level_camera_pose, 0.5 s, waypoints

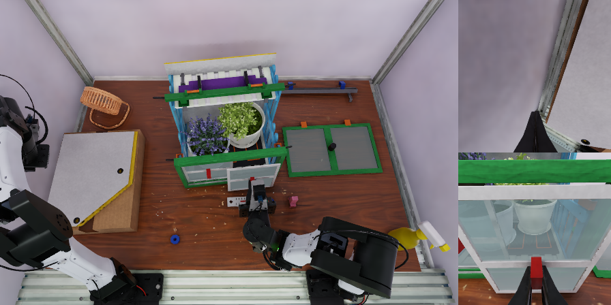R 65 779 262, -10 15 98, 99 0 11, 12. L -560 705 283, -43 90 -7, 89 43 14, 0. Camera 875, -1 91 42, 100 1 0
R516695315490515598599500511012 L360676321457590493589543514000

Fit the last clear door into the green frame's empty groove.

R514696320488519597599499512000
